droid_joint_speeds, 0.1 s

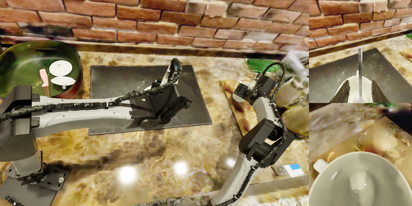R joints -15 148 127 -21 -1 -1, 651 -481 66, 72 -17 -67, -23 -97 -1, 81. L joints -57 107 90 -12 -53 -25, 386 -39 272, 96 0 -29, 1 -100 1, 36. Camera 2 -4 710, 53 -2 -85, 25 -95 18

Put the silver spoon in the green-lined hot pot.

[0.00, 0.01, 0.05, -0.07, 0.02, -0.02, 0.58, 0.00, 0.05, 0.07, -0.09, -0.03, -0.03, 0.62]
